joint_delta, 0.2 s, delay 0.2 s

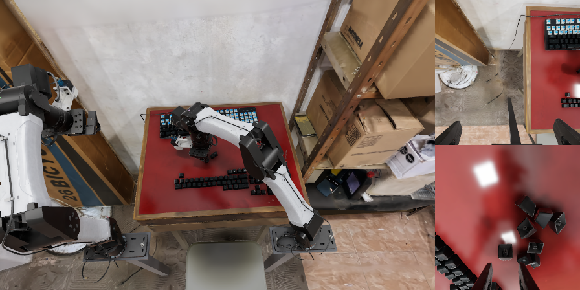R joints 47 136 119 -76 3 -26, 312 16 45, 1 -7 -100, 96 -28 3, 30. L joints 14 78 97 -84 5 11, 275 363 293, 43 1 -90, 4 -100 0, 95. Camera -164 -28 853, 54 -1 -84, -4 -100 -1

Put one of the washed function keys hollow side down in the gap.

R499520504503501499499
